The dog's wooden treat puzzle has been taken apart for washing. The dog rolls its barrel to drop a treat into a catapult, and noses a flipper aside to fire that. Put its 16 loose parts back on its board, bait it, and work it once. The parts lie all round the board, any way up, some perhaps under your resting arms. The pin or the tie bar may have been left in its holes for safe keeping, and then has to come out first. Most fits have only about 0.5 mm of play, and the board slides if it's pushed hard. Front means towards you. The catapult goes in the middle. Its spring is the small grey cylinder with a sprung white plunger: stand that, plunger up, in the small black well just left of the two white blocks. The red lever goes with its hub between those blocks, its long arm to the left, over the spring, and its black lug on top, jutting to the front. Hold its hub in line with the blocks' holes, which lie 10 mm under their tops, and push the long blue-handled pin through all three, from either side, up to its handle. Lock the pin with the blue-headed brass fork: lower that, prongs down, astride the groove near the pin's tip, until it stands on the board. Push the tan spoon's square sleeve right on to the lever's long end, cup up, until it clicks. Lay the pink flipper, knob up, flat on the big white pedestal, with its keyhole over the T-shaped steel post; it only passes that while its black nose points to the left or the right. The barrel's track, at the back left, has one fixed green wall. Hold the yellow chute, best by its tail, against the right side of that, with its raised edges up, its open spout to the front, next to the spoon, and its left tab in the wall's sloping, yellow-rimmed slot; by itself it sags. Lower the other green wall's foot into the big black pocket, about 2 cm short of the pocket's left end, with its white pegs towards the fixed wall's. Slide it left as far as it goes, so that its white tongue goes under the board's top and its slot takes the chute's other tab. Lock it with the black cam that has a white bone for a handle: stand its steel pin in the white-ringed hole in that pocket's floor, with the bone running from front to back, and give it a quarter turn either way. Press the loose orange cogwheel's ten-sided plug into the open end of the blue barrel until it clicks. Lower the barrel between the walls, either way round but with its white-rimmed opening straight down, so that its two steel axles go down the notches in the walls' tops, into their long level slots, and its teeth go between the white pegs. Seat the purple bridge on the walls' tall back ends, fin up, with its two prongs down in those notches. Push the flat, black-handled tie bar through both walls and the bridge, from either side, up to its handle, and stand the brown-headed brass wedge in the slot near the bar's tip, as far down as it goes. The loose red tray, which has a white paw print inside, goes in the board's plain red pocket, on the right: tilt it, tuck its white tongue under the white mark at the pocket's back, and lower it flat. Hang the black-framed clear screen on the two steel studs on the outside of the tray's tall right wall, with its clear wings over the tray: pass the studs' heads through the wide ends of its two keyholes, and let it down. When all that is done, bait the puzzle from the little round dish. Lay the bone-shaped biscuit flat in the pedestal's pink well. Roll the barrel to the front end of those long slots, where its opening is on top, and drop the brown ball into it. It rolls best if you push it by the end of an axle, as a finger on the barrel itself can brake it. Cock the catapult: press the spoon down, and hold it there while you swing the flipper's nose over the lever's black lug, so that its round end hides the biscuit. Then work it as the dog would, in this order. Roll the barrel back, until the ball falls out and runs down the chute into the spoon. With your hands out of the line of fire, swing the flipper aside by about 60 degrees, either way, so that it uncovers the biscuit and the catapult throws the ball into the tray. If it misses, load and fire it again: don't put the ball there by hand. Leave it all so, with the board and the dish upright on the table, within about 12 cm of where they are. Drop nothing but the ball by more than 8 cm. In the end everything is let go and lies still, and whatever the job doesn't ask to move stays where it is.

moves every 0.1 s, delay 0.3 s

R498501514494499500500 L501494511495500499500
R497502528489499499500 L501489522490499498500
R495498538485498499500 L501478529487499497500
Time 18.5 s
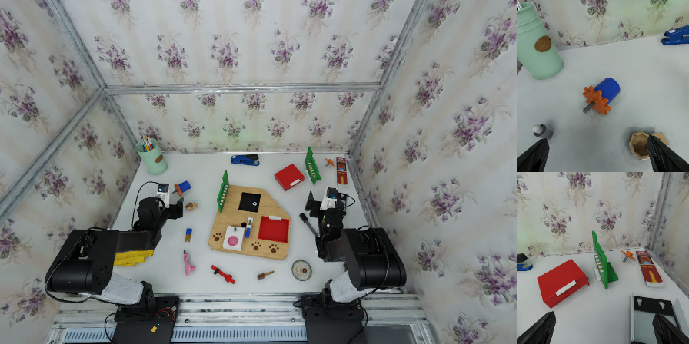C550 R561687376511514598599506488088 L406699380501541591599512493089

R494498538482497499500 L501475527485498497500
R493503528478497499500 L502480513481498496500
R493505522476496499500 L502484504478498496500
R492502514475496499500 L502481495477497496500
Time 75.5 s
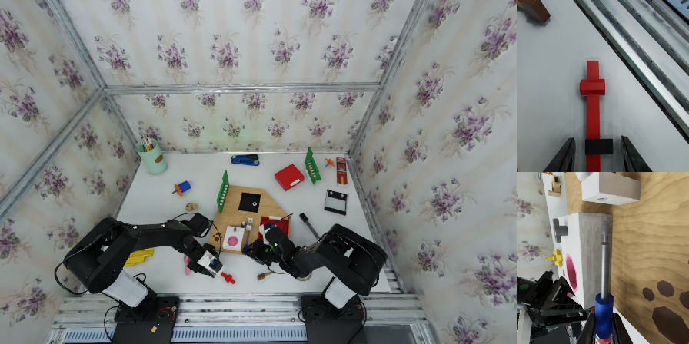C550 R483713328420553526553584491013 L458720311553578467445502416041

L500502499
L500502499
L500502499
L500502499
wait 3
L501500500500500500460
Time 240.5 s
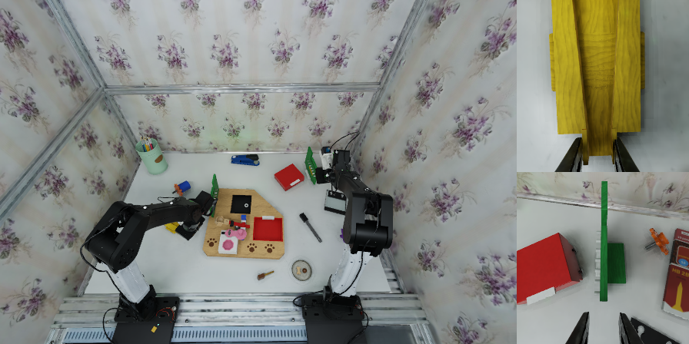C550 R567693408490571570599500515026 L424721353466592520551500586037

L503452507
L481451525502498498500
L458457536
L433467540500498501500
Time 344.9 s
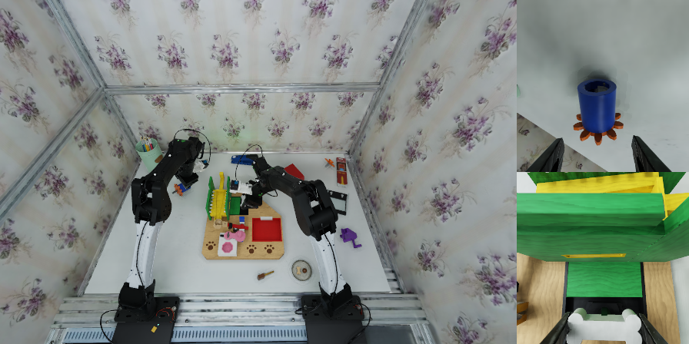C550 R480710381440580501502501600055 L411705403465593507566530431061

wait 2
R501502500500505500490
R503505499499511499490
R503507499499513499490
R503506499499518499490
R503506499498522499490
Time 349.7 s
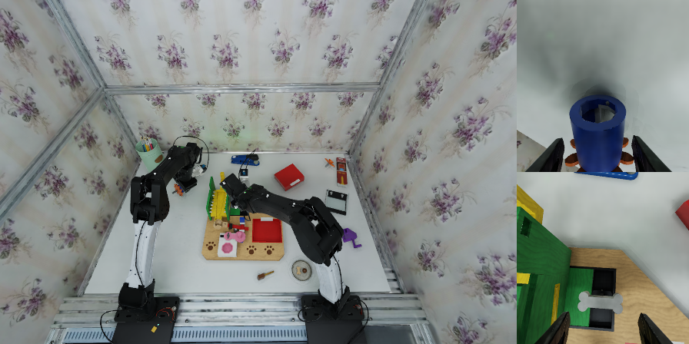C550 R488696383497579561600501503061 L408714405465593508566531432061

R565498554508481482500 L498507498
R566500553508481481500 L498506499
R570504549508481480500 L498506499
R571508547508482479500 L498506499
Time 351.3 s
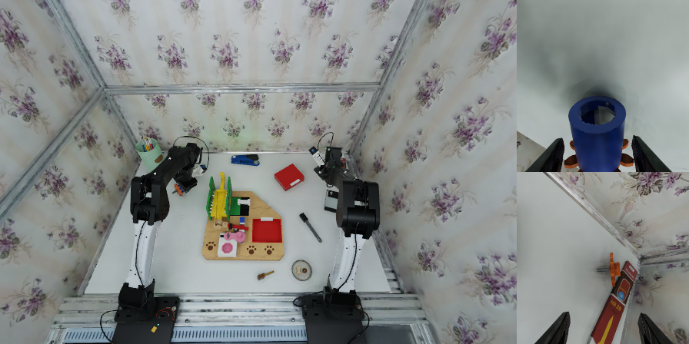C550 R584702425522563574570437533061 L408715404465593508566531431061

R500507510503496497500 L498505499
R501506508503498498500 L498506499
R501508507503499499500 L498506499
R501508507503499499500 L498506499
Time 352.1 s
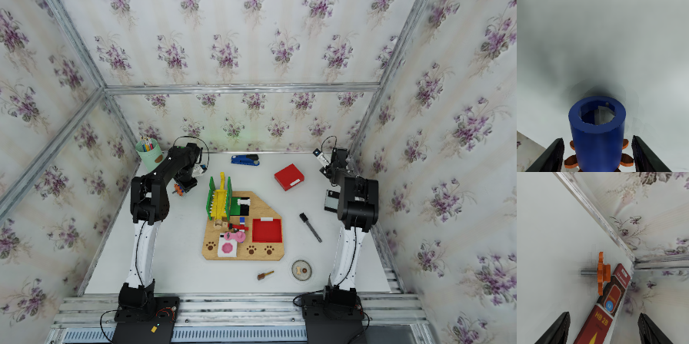C550 R588704431522560577565432535061 L408715405465593508566531431061

R501510505 L499505498
R501511505 L499505498
R501511505 L500504499
R501510505 L500504499
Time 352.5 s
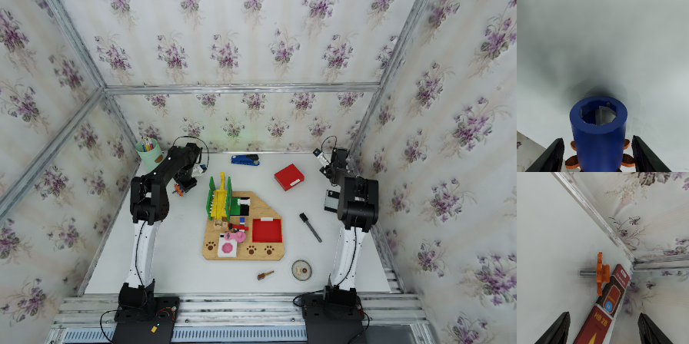C550 R588704431522560577565432534061 L407715404465593507566530431061

R501511505 L500504499
R501511505 L500504499
R501511505 L500504499
R501511505 L500504499
R501511505 L499504499
R501511504 L500504499
R500509502 L500504499
R500505501 L500504499
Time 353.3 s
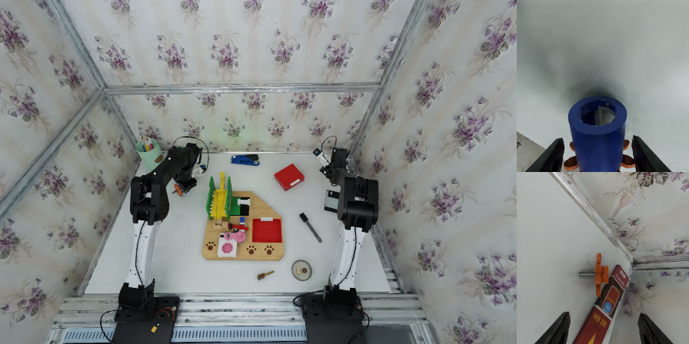C550 R588705432522559578564431534061 L407715404465593507566530431061

L500504499
L500504499
L500504499
L500503499
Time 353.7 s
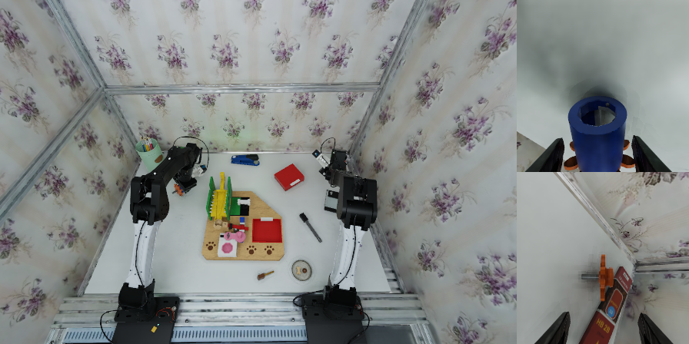C550 R588707433522558578564431534061 L407715404465593507566530431061

R501502499
R500502499
hold
L500501500500499500460
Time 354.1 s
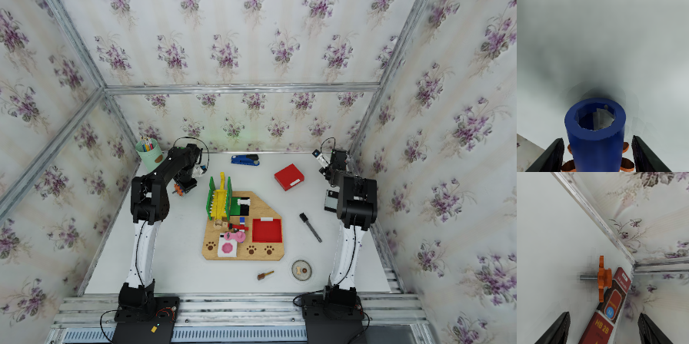C550 R588706433522558578564431534061 L407716404465593507566530431061

R500502499 L500501500500499500460
R501502499 L500501500500499500460
R500502499 L500501500500499500460
L500501500500499500460
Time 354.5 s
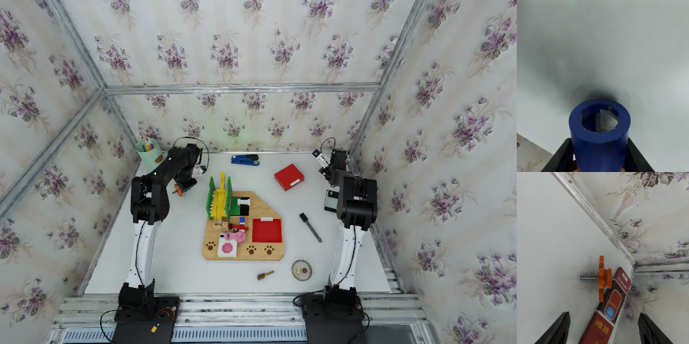C550 R588706433522558578564431534061 L407716404465593507566530431044

hold
hold
R500502499
hold
hold
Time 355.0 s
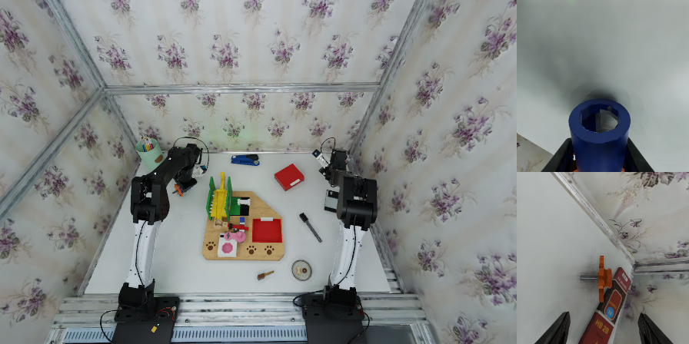C550 R588707433522558578564431534061 L407716404465593507566530431044

hold
hold
hold
hold
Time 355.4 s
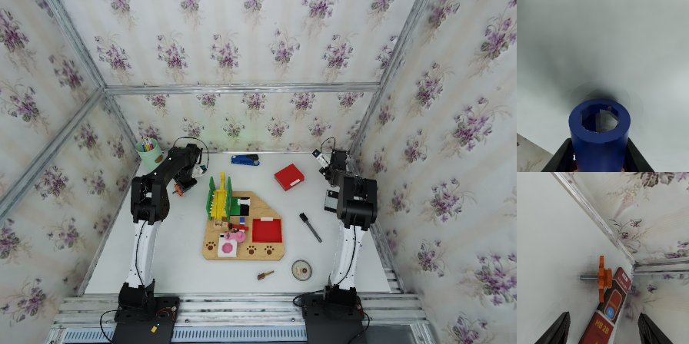C550 R588707433522558578564431534061 L407716404465593507566530432044

R502506505499500501500
R503511509
R504512513499500502500
R503508513
R502499510
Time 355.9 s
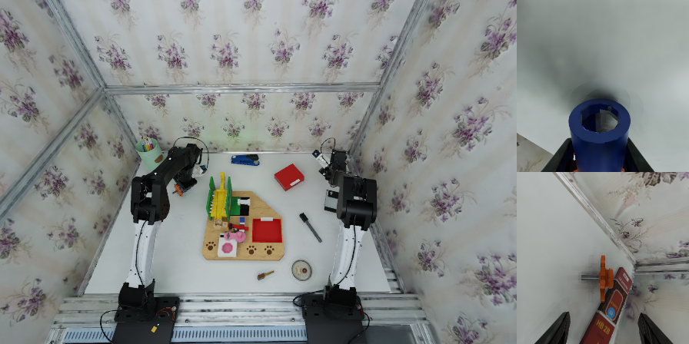C550 R588709433522559578564431534061 L407716404464593507566530432044

R503496509
R503496508
R504499509
R504502508
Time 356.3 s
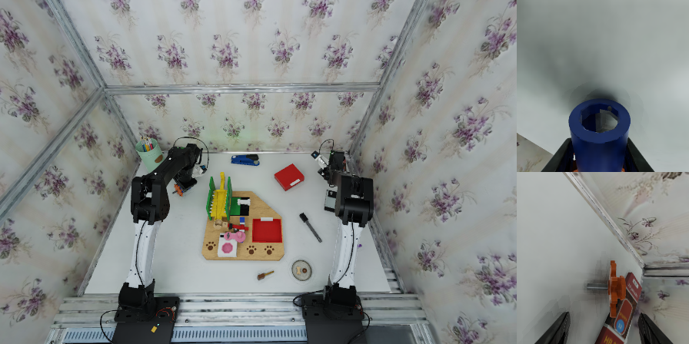C550 R588712436521560577564432535061 L407716404464593507566530432044

R504502506
R504500505
R504498505
R504496505
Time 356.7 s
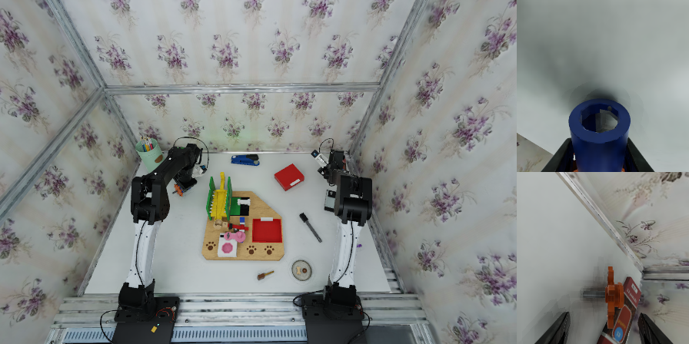C550 R588714439521559578564432535061 L407716404464593507566530432044

R504496504
R503496502
R503496501
R503496501
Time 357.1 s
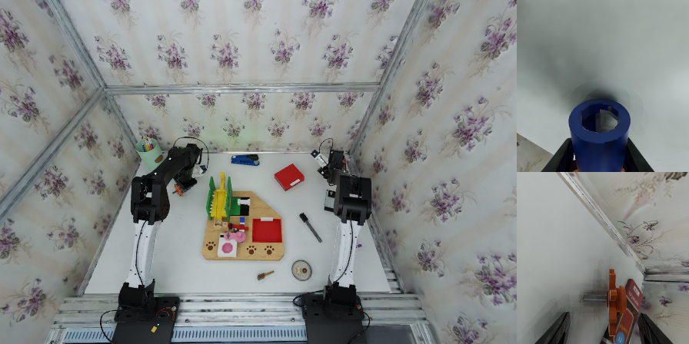C550 R588714440520559578564432535061 L407716404464593507566530432044

R503496501
R503496501
R503496501
R503496502
R502496502
R501498501
hold
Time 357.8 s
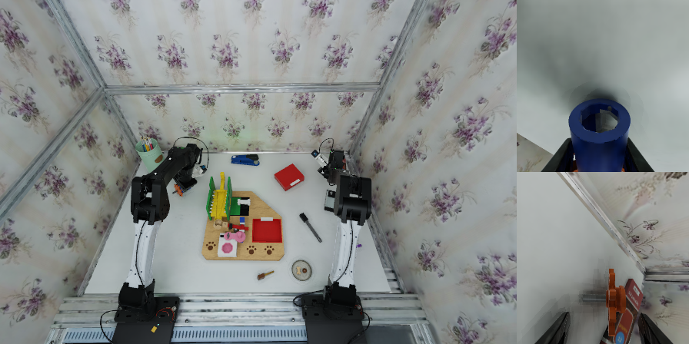C550 R589714440521560578564432535061 L407716404464593507566530432044

hold
R502500500500501501500
R504500499
R504500499
R503500500
hold
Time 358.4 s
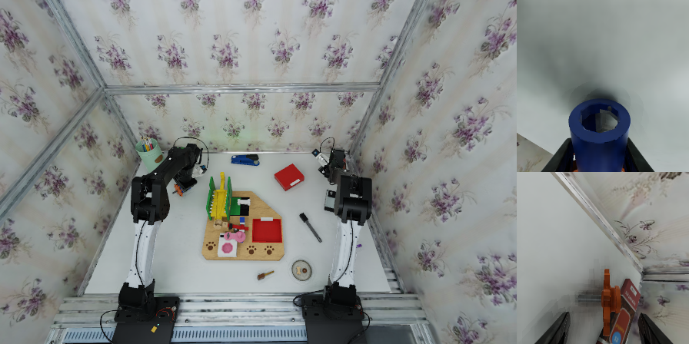C550 R589713440521560578565432535061 L407716404464593507566530432044

hold
hold
R499499500500501501460
R499500500500501500460
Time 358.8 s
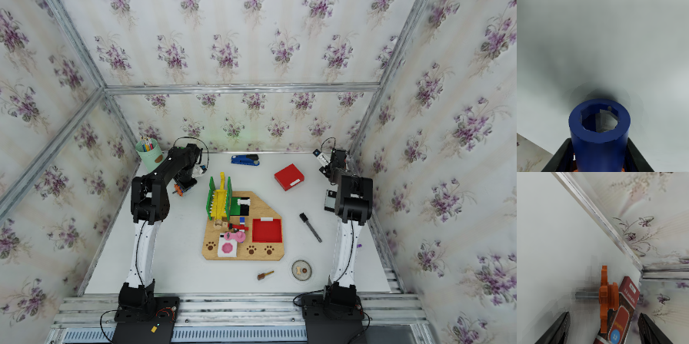C550 R590714439521560577565432535061 L407716404464593507566530432044

R499500500500501500460
R499500500500501500478
R499500500500501500491
hold
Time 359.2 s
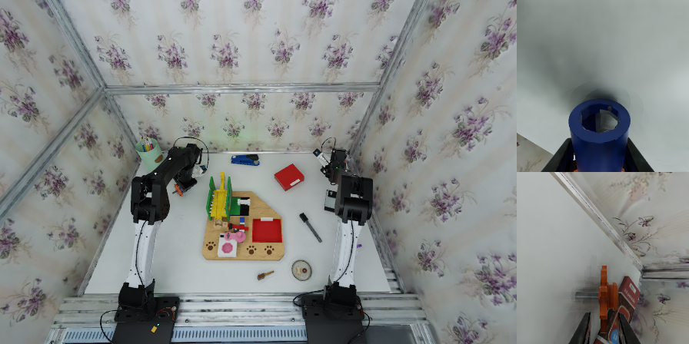C550 R590713440521560577566433534009 L407716404464593507566530432044

hold
hold
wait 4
R501491499
R501481499
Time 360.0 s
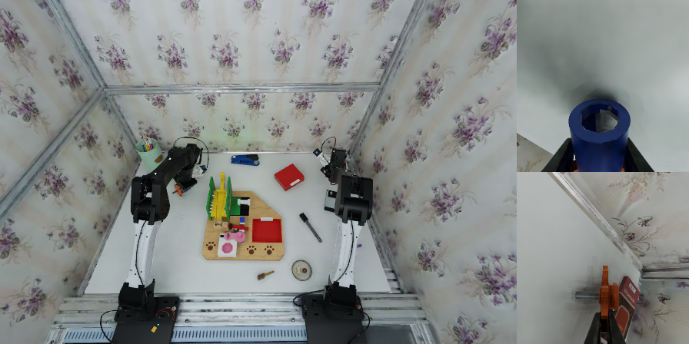C550 R590713440521560577566433534004 L407716404464593507566530432044

R494467500502500503496
R487453500504501507496
R465434500512502520496
R443416503520503531496
R423405501525502542496
R415405498525500548496
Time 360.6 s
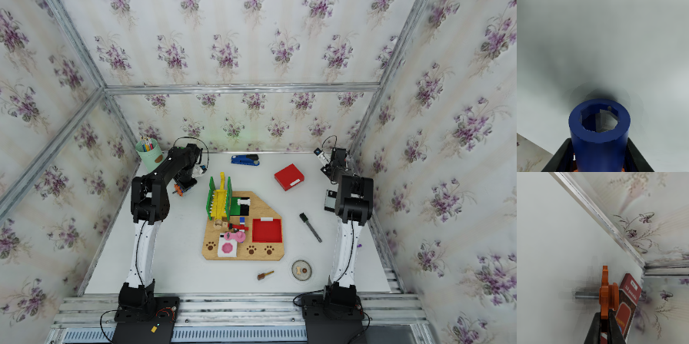C550 R589711438520563575571438533004 L407716404464593507566530432044

R416411491522499552496
R421415485520498554496
R423417477516497556496
R423415473514495557496
